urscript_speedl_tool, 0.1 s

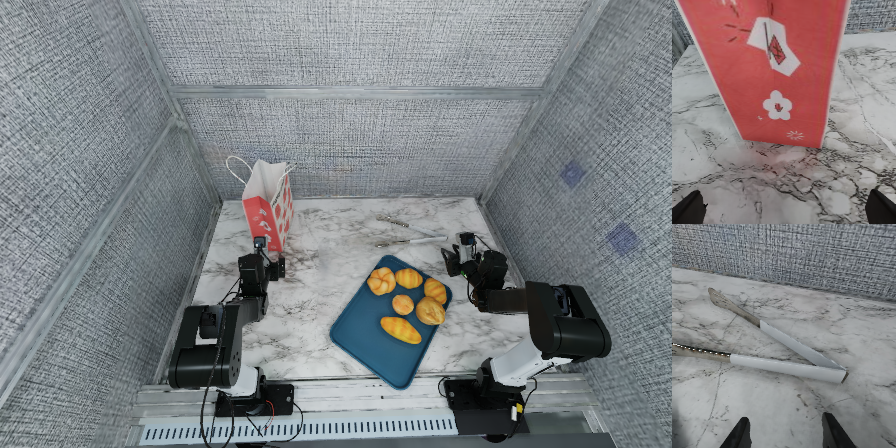R 390 775 533, -26 32 91, 96 -4 28, 41. L -225 782 503, -8 43 90, 100 8 6, 95. Camera 881, 1 77 64, 100 -1 0

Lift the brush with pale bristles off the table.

speedl(in_tool([0.027, 0.050, 0.095, 0.54, -0.28, -0.32]), a=5) # right
rq_move(148) # right
speedl(in_tool([0.000, 0.000, 0.000, 0.00, 0.00, 0.00]), a=5) # left
rq_move(0) # left
